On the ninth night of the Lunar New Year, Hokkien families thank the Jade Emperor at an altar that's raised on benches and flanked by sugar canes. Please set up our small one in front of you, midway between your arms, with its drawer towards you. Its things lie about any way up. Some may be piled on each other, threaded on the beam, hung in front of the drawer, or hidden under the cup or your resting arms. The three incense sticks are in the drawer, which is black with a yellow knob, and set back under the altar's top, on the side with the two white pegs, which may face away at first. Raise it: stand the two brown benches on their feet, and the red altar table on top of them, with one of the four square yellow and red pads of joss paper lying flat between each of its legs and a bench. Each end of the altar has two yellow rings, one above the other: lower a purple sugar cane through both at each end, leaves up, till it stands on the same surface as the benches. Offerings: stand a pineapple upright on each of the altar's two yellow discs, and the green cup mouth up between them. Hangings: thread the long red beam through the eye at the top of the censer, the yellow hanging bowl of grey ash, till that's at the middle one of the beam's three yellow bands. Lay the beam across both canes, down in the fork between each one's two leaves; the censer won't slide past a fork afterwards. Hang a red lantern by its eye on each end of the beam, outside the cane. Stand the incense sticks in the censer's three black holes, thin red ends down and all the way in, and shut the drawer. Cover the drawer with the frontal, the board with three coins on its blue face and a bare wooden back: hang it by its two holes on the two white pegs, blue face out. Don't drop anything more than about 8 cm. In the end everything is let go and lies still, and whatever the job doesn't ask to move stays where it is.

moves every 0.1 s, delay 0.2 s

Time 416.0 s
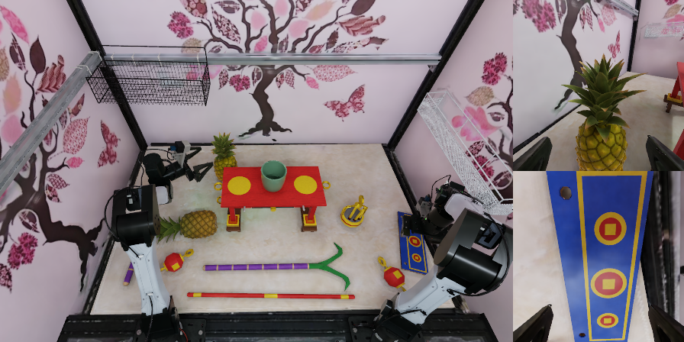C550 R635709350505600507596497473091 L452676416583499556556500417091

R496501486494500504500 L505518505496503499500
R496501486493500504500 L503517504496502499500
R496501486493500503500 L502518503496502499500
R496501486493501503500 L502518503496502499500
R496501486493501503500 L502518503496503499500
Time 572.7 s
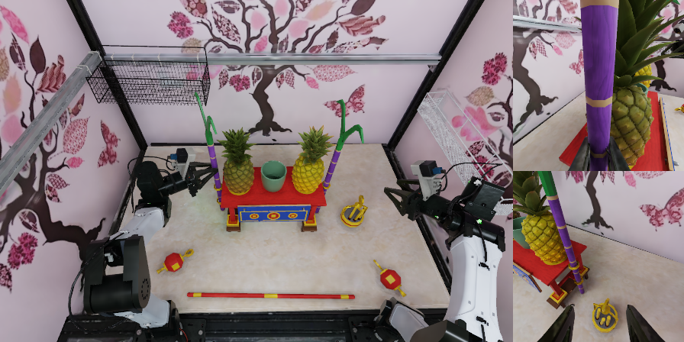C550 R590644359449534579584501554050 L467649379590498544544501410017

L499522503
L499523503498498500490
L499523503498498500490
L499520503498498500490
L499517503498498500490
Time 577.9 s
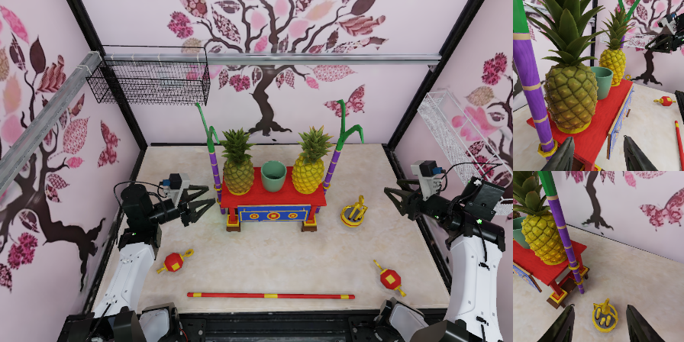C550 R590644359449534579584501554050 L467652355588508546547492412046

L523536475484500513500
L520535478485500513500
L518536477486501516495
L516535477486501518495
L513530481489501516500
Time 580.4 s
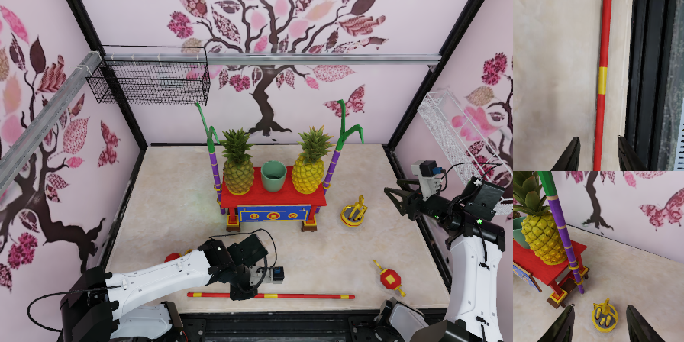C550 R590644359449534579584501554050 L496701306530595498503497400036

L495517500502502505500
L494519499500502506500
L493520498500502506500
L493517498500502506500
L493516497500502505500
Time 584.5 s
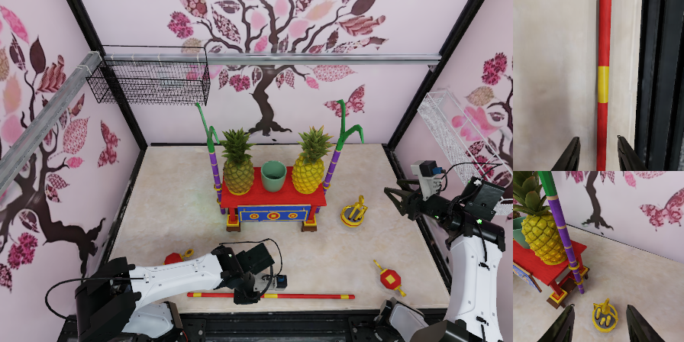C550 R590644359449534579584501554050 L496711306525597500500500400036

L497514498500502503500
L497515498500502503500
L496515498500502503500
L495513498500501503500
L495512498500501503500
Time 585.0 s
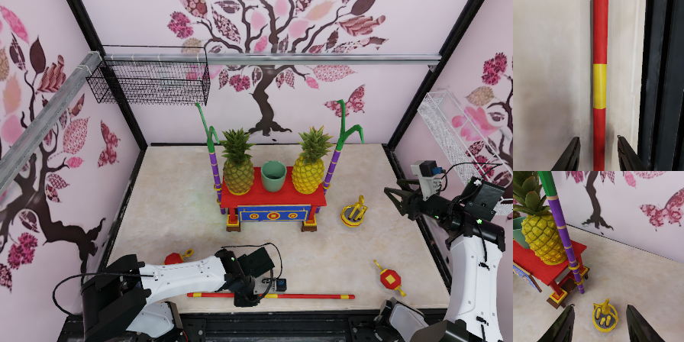C550 R590644359449534579584501554050 L496715306525597499499499400036

L496512497500501503500
L495511497500501504500
L494509497500501504500
L493507498499501504500
L492507498499501504500
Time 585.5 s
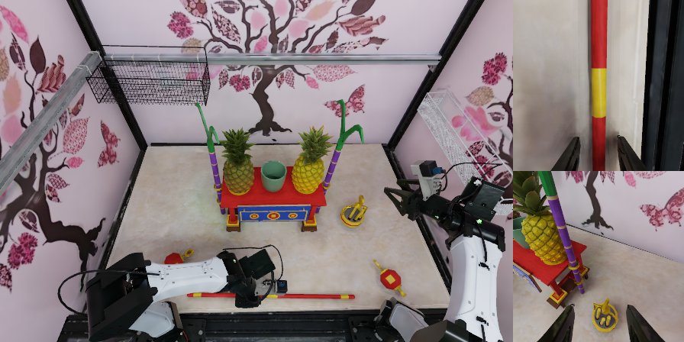C550 R590644359449534579584501554050 L497717306525597499499500400036

L492507498499501504500
L493506497499501504500
L493506497499501504500
L493506497499501504500
L493506497499501504500
L493506497499501504500
L493505498500501503500
L493505498
L493505498
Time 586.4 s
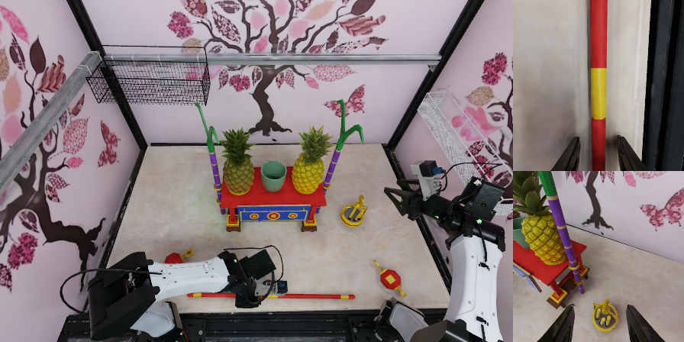C550 R590644359449534579584501554050 L497717306524597499499499400036

L493504498
L494504499
L494503499
L494503499
L495503498
L495503498
L494503499
L494503499
L495503499
L495503498
L495503499
L494503499500500502464
L494503499500501502464
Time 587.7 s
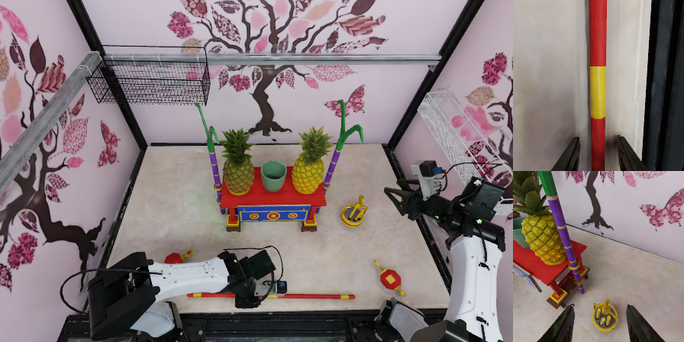C550 R590644359449534579584501554050 L497718306524597499499499400036

L494503498500501503486
L495503498500501503490
L495503498500501503490
L494503498500501502490
L494503499
L494503498
L495503498
L495503498
L495503498
L494503498
L494503498
L494503498
L494503498
L494503498
L495503498
L495503498
L495503498
R500502501500499499500 L495499498
R500504502499498497500 L495495498
R500509504499496494500 L495484498
R500513506498495491500 L496473499
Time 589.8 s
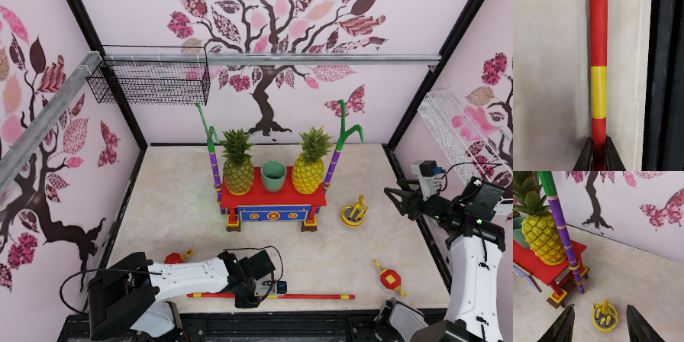C550 R590644359449534579584500554050 L497718306524597499498500400011

R499517507498492486500 L499466502502501501490
R498520508498490482500 L504463506505502498490
R499523509498487479500 L505465512511503496490
R499526508498486478500 L504468515516505495490
R499526507498484477500 L505469520520506494490
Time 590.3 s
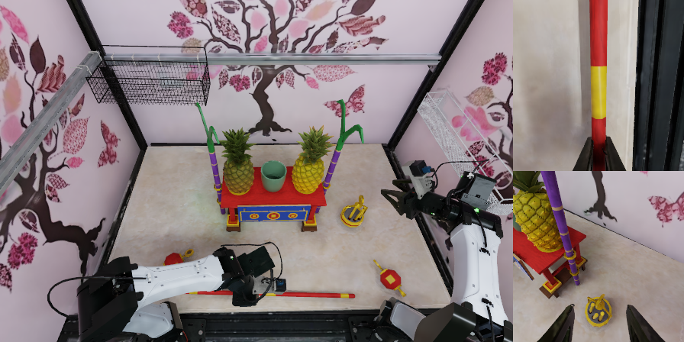C550 R591651363447544573578491562050 L495709306523597502497503400011

R498527505498483478500 L508468524523507493490
R499526504499482478500 L508469527525507493490
R499526503499482479500 L510470528527507492490
R498525502498480479500 L509472528527507493490
R498525502498479480500 L509473527528507493490
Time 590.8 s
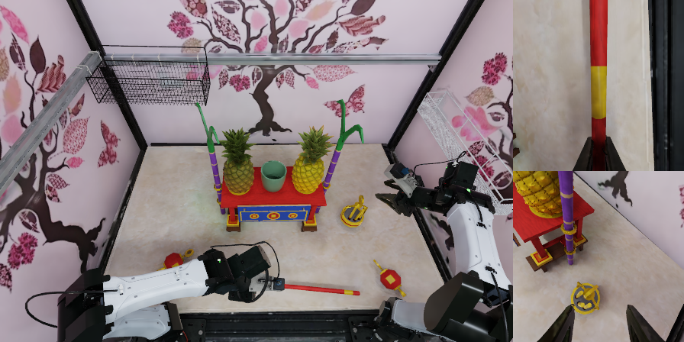C550 R591661367446559561559475577050 L496699312531592523489528405011

R498525501498478481500 L509472527528507494490
R498526498497478482500 L510470527529506493490
R497524497497477483500 L510468528529505494490
R497523497497477483500 L510466528530504494490
R497520496497479486500 L509464528530503494490
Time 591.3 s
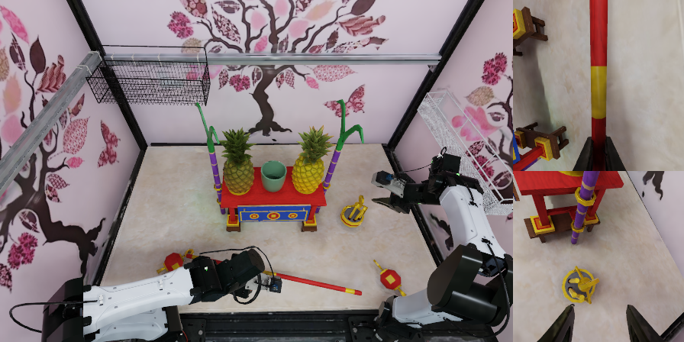C550 R590670369447571546531466589050 L496693320537580547481556419011

R498518494497480488500 L508462528531502493490
R498514494498484490500 L507460527531500493490
R498512494498486492500 L507458527531499493490
R498507495499490495500 L505454526531497492490
R499503497500494497500 L503451525532495491490
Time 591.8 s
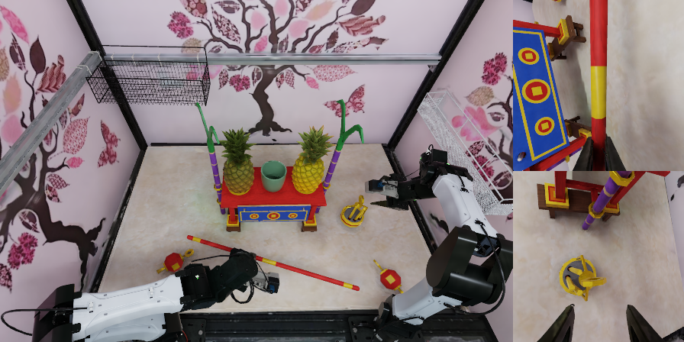C550 R590676370450579536506462592050 L496686327541561568477579443011

R499501496500496499500 L500447523532493490490
R498501496 L498444521531491489490
R498501495 L494443520530488488490
R498501495497499500500 L493445517527488487490
R498501495497499500500 L493453513521489488490
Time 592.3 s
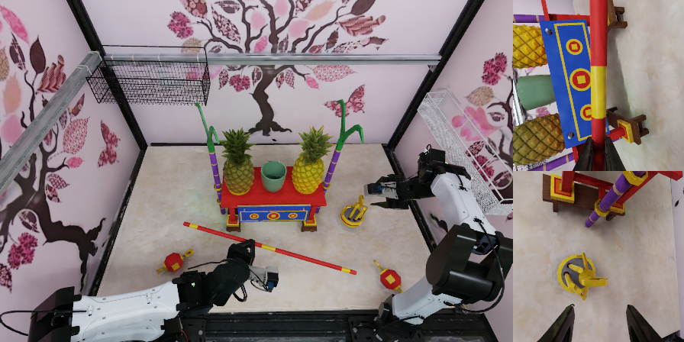C550 R590676371450579535500460592050 L495677333540537584480593469011

R498501494497499500500 L493457511518490488490
R498501495497499500500 L493462510515490489490
R498501495497499501500 L494469508513492491490
R498501495497500501500 L495472507511492491490
R498501495497500501500 L494473506510493491490
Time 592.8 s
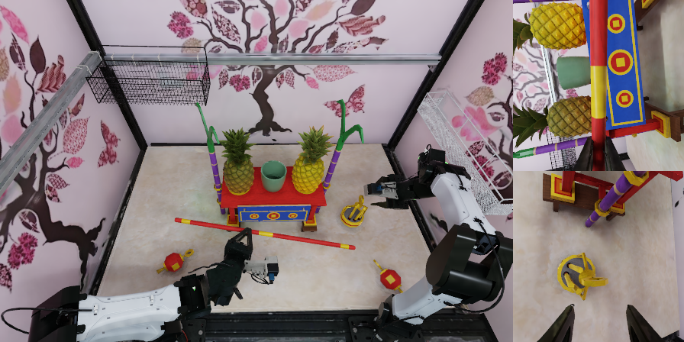C550 R590676371450579535500459591050 L492667337531514594486599490011

R498501495497499501500 L495475504508494491490
R498501494497499500500 L496475503506495490490
R497501494497499500500 L497476503505497490490
R497501495497499501500 L498477503504498490490
R498501495497500501500 L500479503504498491490
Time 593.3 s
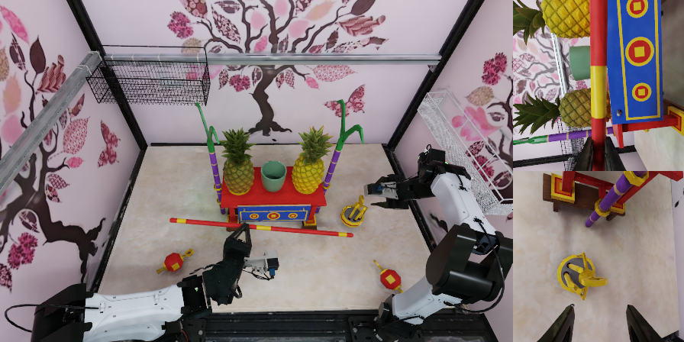C550 R590676371450579535500459591050 L491663339526507596489599496011

R498501495497500501500 L500480502504499491490
R498501495497500501500 L500481502503499491490
R498501494497499501500 L500482502503499492490
R498501495497499501500 L500483502502499492490
R498501495 L500483502502499492490
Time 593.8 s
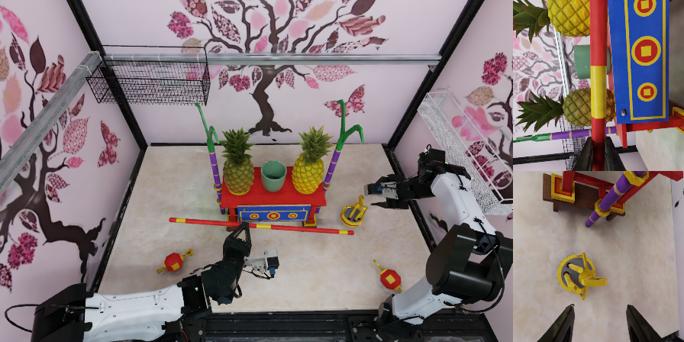C550 R590676371450579535500459591050 L491662339526506596490599497011

R498501496 L500483502502499492490
R498501496 L500483502502499492490
R498501496 L500483502502499492490
R498501496 L500483502502499492490
R498501496 L500484501502499492490
R498501497 L500488501502499494490
R499500498 L500494501501499496490
L500498500
hold
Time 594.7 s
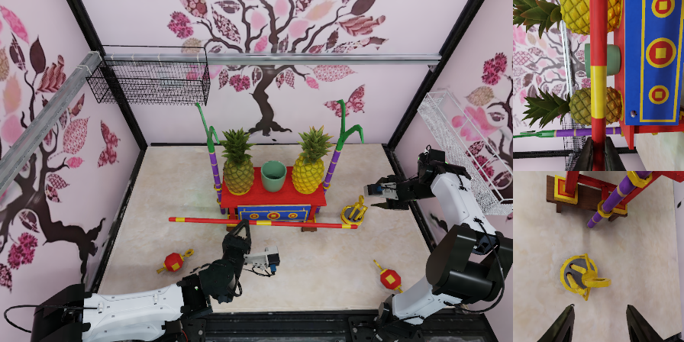C550 R590676370450580534499461592050 L491658339526502597496600499011

hold
hold
hold
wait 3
R497503501
R495506502
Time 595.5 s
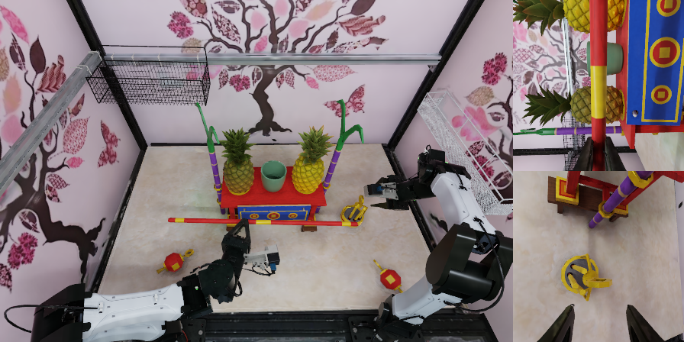C550 R590676369449580533499461592050 L490658339525502597497600499011

R492512504
R489517505
R490517505
R493516506
R495514505
R495514504
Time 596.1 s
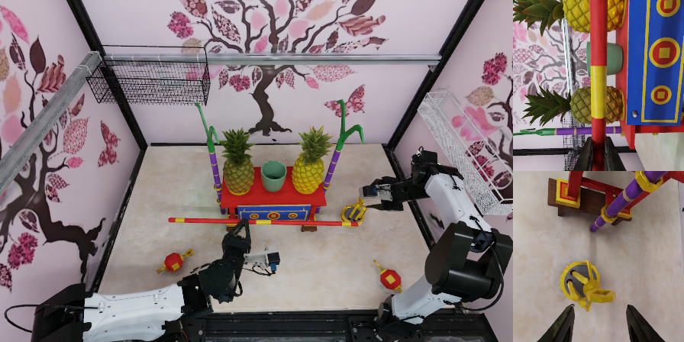C550 R587680370448579532498461592050 L490658339525502597497600499011

R494513504
R495512504
R496512504
R497513503498503499500
R498511502498503499500
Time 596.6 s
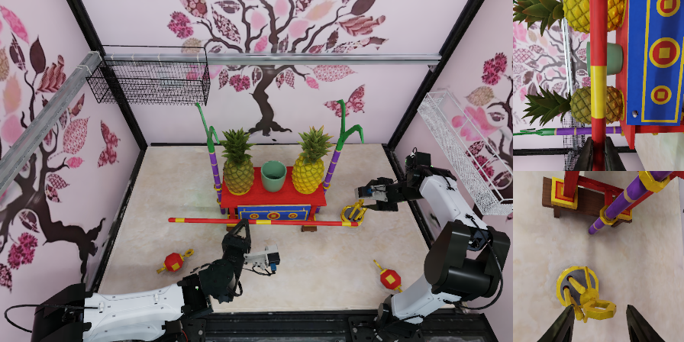C550 R585682372448579532498461592050 L490658339525502597497600499011

R499509501
R500508500
R500508500
R500506499
R500504500
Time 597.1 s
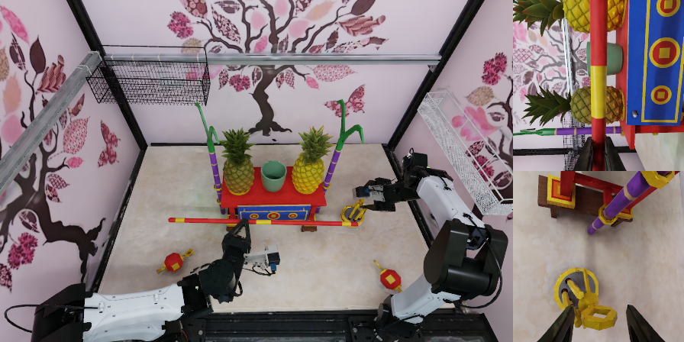C550 R584684372449579532499462592050 L490658339525502597497600499011

R500504500
R500504499
R500504499
R500504499
R500504499
R500504499
R500503499
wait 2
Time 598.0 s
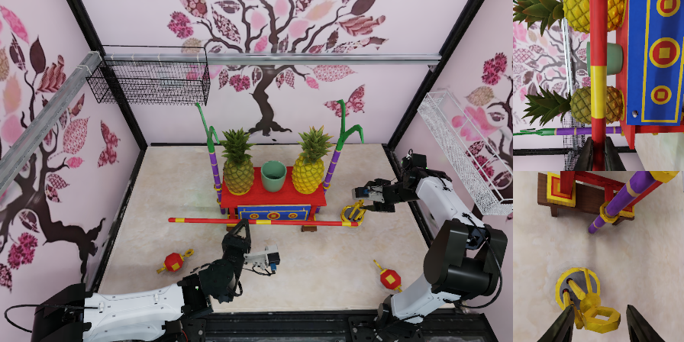C550 R584685372449580532500463593050 L490658339525502597497600499011

R500500501500500500460
R500499500500500500460
R500499500500500500469
R499499500500499500469
R499499500500499500469
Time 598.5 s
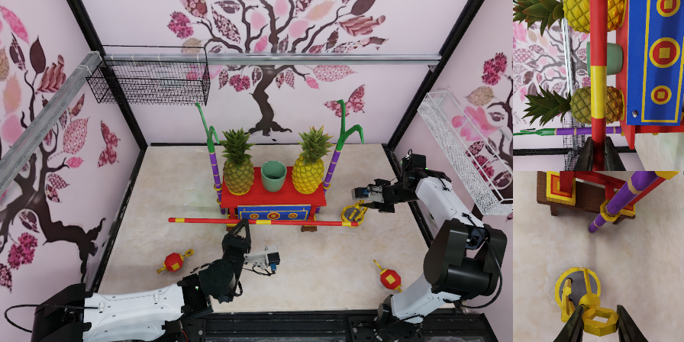C550 R584685372450580532500463593032 L490658339525502597497600499011

hold
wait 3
R499495500
R499491500
R500481501
R500470503
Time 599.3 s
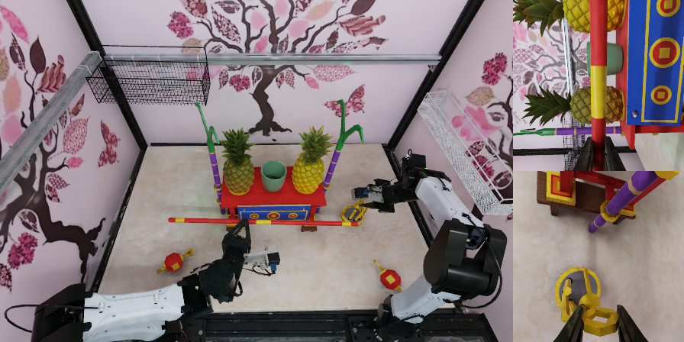C550 R584685372450581531500463593032 L490658339525502597497600499011

R499466493
R498468480500501501490
R496474465
R495472458499501501490
R495475454
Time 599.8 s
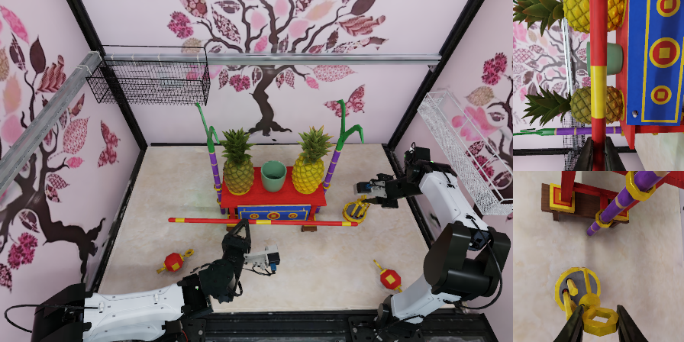C550 R583677369450581531500465593032 L490658339525502597497600499011

R495480452498501501490
R498488465
R498490464
R497490461
R498492468500501500490
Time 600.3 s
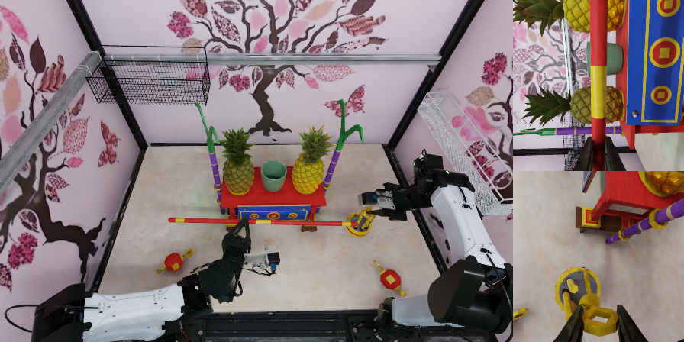C550 R581670355450581530500465594032 L490658339525502597497600499011

R494489466
R492490467
R492493470
R488492474500501503490
R486494480499502505490
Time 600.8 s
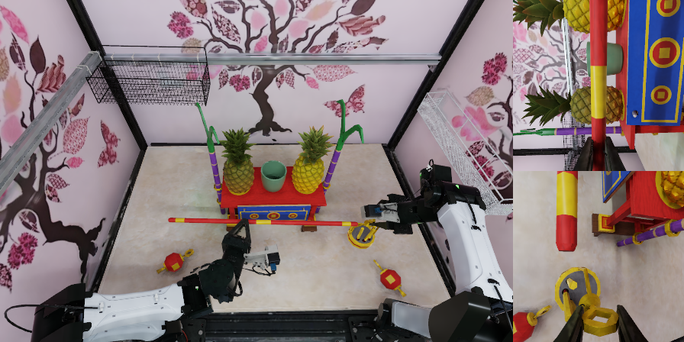C550 R579667344451582530500465594032 L490658339525502597497600499011

R484495484499502506490
R484494486499502506490
R486493489500502506490
R488493495501502505490
R489494500502502503490
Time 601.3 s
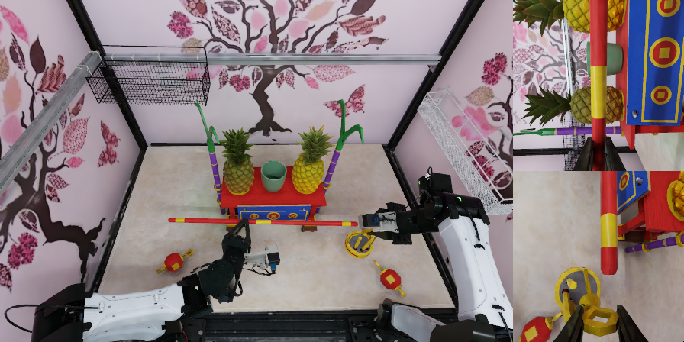C550 R575666337450581529501466594032 L490658339525502597497600499011

R489495504504502502490
R492495506505502501490
R495494507504503501490
R497494508503503502490
R498494506503502502490
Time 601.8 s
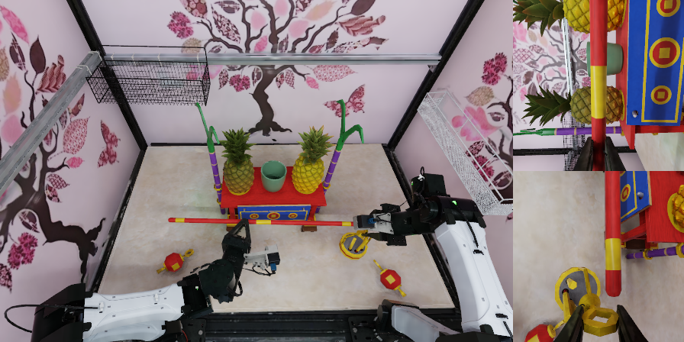C550 R571665337449581529501466594032 L490658339525502597497600499011

R499494506503502502490
R499494505504501501490
R499494505504501501490
R499494505504501501490
R500494505504501501490
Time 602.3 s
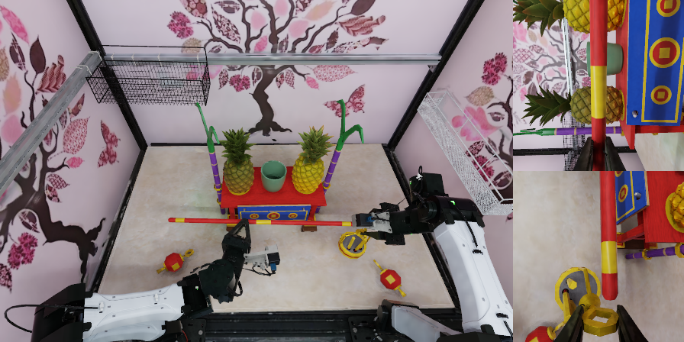C550 R570665337449581529502467594032 L490658339525502597497600499011

R500494505504501501490
R500494505504501501490
R500494505504501501490
R500494505504501501490
R500494504504501501490
R500495504503501501490
R500495503503501501490
R500495502
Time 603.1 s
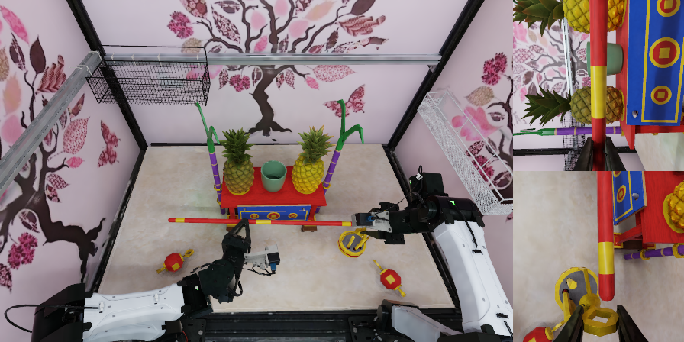C550 R570665338449580531502466594032 L490658339525502597497600499011

R500495501
R500495501
R500495501
R500495501
R500495501
R500495501
R499496501
R499496501
R499497501
